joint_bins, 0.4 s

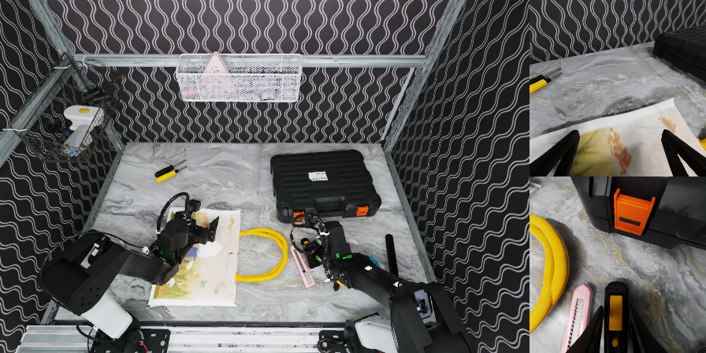R joints 18 71 21 0 -5 -4, 273 -198 28, 58 29 -76, 42 -91 -3, 28. L joints -28 95 20 54 -11 -1, 358 147 77, 90 -27 -34, -30 -95 -6, 88. Camera -129 -58 891, 62 1 -78, 1 -100 0

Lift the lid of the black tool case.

116 89 122 101 130 129 59 100 146 143 137 125 125 240
